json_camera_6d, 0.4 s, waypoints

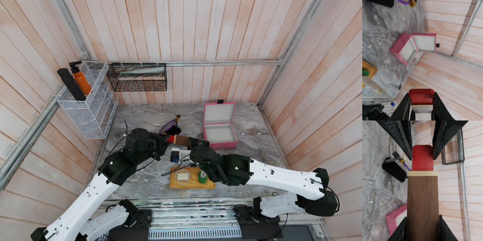R 38 95 654, -38 -38 84, 10 -92 -37, 39. L -58 80 666, 55 -25 79, 11 -92 -37, 29. Camera 895, -1 -63 -78
{"right": {"position": [0.038, 0.095, 0.654], "rotation": [-0.919, 0.055, -0.390, 0.102, -0.923, -0.370], "gripper": 0.039}, "left": {"position": [-0.058, 0.080, 0.666], "rotation": [-0.827, -0.288, 0.483, 0.106, -0.923, -0.369], "gripper": 0.029}}

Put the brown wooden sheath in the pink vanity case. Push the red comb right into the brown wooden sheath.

{"right": {"position": [0.037, 0.094, 0.652], "rotation": [-0.916, 0.052, -0.398, 0.109, -0.922, -0.371], "gripper": 0.000}, "left": {"position": [-0.057, 0.079, 0.663], "rotation": [-0.828, -0.296, 0.476, 0.113, -0.920, -0.374], "gripper": 0.000}}
